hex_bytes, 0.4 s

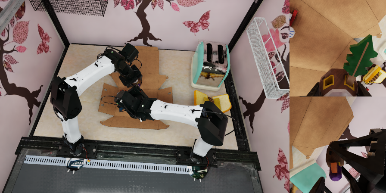R -20 720 460, 3 42 91, -62 -71 34, 35. L -28 744 513, 40 91 12, 77 -41 49, 48. Camera 915, 2 87 50, 100 -2 0

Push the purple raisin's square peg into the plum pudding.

80880086D7AF7AB8309BC8008008008008008008C6
